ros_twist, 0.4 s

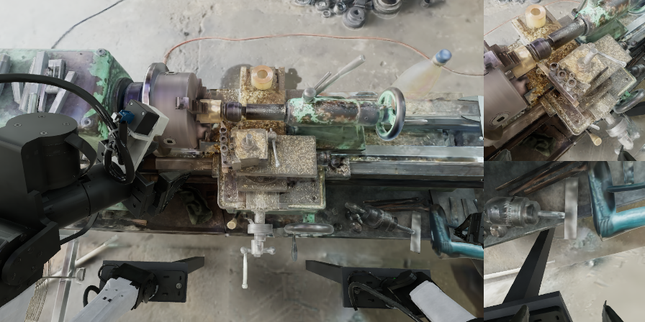R 134 -454 1042, 2 1 -100, -32 -95 -2, 51. L 226 179 1289, 51 -53 -68, -63 -77 13, 72. Camera 102 52 1722, 28 2 -96, 2 -100 -2

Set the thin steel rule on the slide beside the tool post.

right_twist: {linear: {x: -0.010, y: -0.002, z: -0.146}, angular: {x: 0.01, y: 0.01, z: 0.00}}
right_gripper: {position: 0.050}
left_twist: {linear: {x: -0.026, y: -0.047, z: 0.034}, angular: {x: -0.15, y: -0.16, z: -0.40}}
left_gripper: {position: 0.065}
